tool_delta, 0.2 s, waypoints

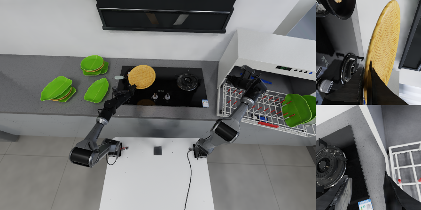R 460 637 522, 0 70 71, 89 32 -31, 40. L -142 675 503, 49 26 83, 13 -97 22, 5. Camera 865, 1 88 48, 100 -1 0

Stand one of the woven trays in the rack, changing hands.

R485468526508493503501 L500506499498500501495
